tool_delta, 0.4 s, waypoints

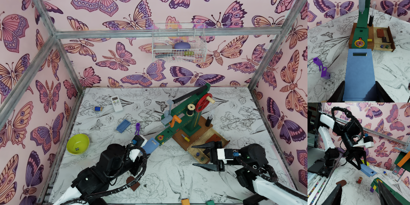R 141 618 261, -99 -11 -1, 3 -32 95, 54. L -50 683 304, 62 48 62, 71 -1 -70, 44. Camera 880, -1 77 64, 100 2 0

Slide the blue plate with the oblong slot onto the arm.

R494493509505499511499 L502500501500501500488
